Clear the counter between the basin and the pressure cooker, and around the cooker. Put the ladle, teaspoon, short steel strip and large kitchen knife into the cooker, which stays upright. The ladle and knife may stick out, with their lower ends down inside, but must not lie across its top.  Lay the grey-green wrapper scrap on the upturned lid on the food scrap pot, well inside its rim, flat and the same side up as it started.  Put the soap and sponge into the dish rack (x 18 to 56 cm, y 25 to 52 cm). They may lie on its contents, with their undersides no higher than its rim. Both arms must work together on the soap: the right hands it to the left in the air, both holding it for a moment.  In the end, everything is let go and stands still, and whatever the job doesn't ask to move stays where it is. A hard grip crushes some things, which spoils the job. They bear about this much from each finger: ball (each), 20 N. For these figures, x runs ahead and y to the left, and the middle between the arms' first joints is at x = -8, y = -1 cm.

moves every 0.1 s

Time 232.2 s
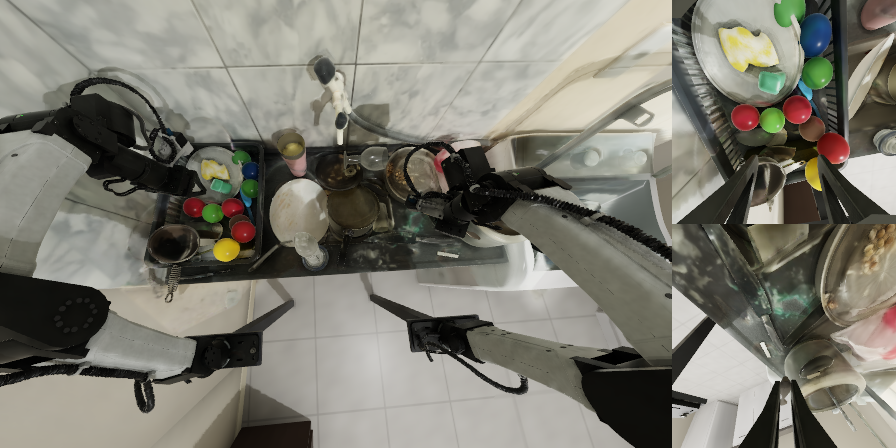C574 R584618289525596512538479590011 L408616305505599515599497486062

R549451541515519508490 L501484487501495505500
R548457545517518510490 L501489490500496503500
R547464549517518512490 L501490491501497503500
R547474552517517514490 L501489492501497503500
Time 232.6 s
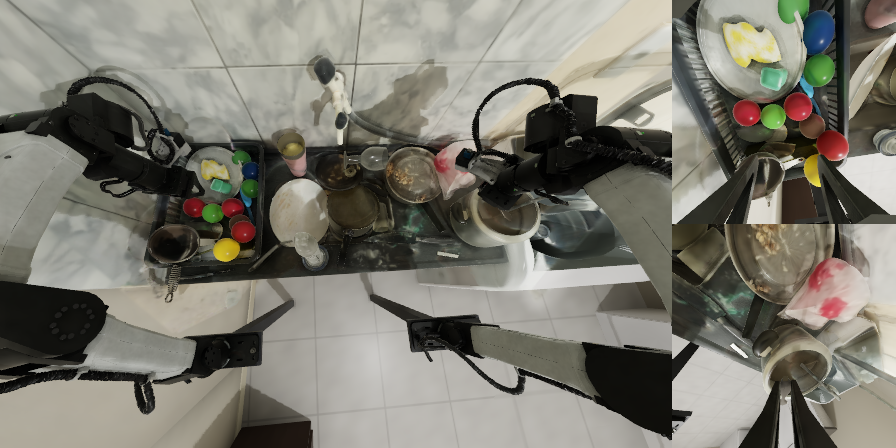C574 R603602304521594526560466572011 L408615304504599514599498488062

R547478556519517515490 L502489492501497503500
R548479559522518516490 L502488495502498502500
R549477565525520517490 L501491497
R552478570528521518490 L500497498
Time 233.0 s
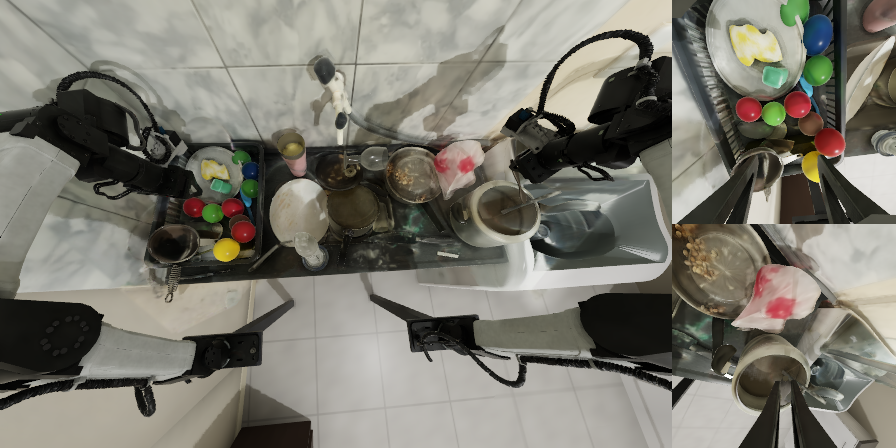C574 R621596320515591539579465551011 L409612303502599516599500490062

R555480572530523519490 L500502499
R555489569529524521490 L500504499
R555495567529525522490 L500502500
R549508558525524523490 L500502500
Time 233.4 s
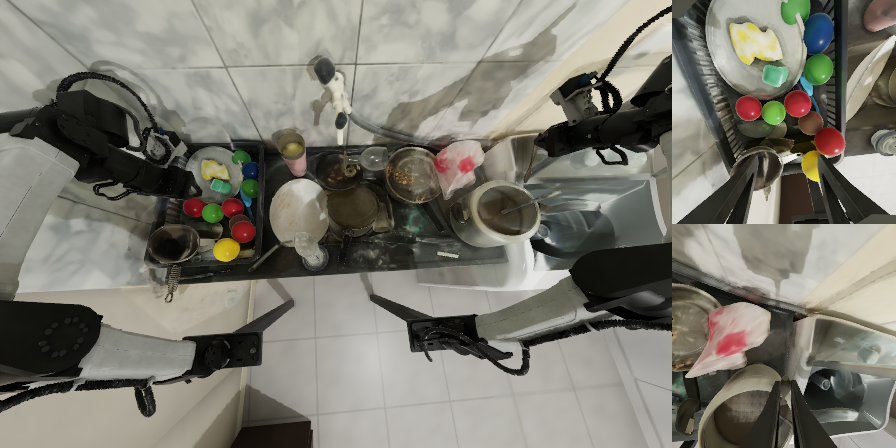C574 R640595337511583555594474520011 L409612302502599516600500490062

R544517549522524523490 L500502501
R534530536515521521490
R528537528510519519490
R519539523505514513490
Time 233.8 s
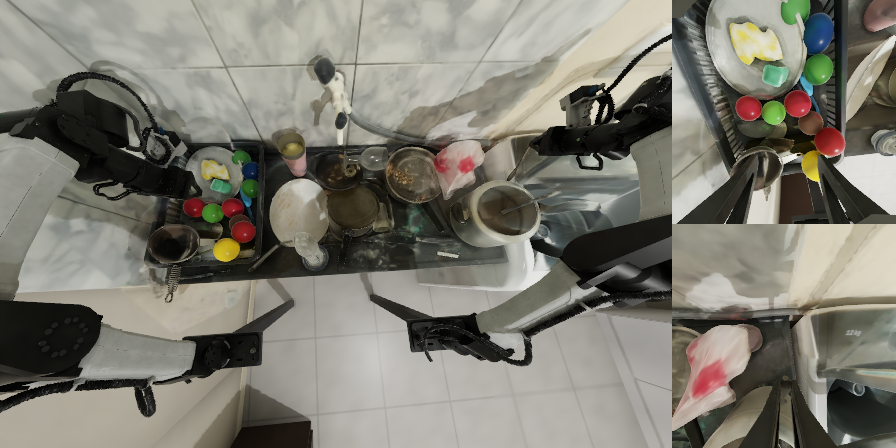C574 R650608343507581558600494497011 L409612302502599516600500490062

R513538520502509508490
R509535518500505504490
R508533517500503501490
R507531515499502500490
